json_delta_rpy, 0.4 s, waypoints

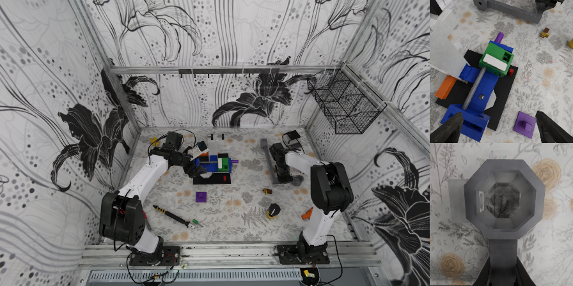R 332 -306 39, 6 -32 -94, -100 -2 -5, 24. L 337 124 189, 27 -65 -71, -92 -38 0, 82. Camera -129 58 895, 64 0 -77, -1 -100 -1

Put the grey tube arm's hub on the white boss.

{"right": {"position": {"x": 3.0, "y": 0.4, "z": 5.0}, "rotation": {"roll": 0.2, "pitch": -0.7, "yaw": 0.1}, "grip": 0.00}, "left": {"position": {"x": -0.2, "y": -0.1, "z": -0.1}, "rotation": {"roll": 0.1, "pitch": 0.0, "yaw": -0.1}, "grip": 0.88}}
